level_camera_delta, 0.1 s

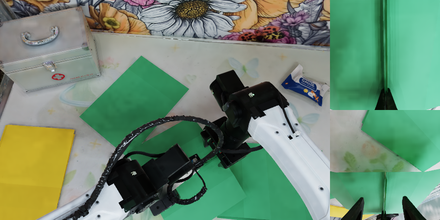R 121 652 165, -19 97 -15, 52 -3 -85, 55. L -7 679 85, 20 97 11, 50 -1 -86, 2. Camera 772, 0 92 40, 100 0 0

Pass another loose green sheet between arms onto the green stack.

R497492499502500502501 L499502499500499501498
